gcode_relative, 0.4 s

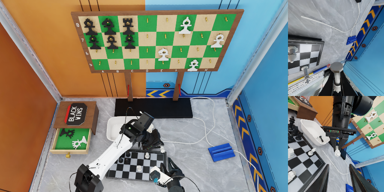R 267 -107 211, 95 23 -19, 29 -64 71, 46. L 363 -89 180, -2 -66 -75, 29 -73 62, 14. Camera 4 -18 1129, 57 1 -82, 1 -100 -1

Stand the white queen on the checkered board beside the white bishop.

T1 G91 G1 X-0.3 Y0.1 Z0.5 A0.0 B0.0 C0.0 S44.7
T2 G91 G1 X0.4 Y0.1 Z-0.5 A0.0 B0.0 C0.0 S7.9
